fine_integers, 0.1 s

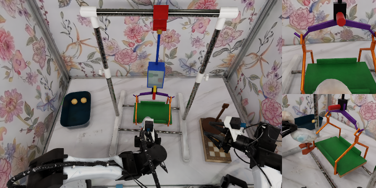R 192 -217 270, 58 80 -16, 81 -58 2, 50. L 230 26 236, 99 -9 -13, -9 -100 -2, 21. Camera -129 59 887, 64 0 -77, -1 -100 0
19179,-21733,27031,-17977,-9423,-15486,5031,22962,2634,23629,23230,-1202,20414,2107

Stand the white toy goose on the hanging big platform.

18807,-21521,26745,-17800,-9249,-15277,5046,23373,1079,24583,22795,-1036,20733,0
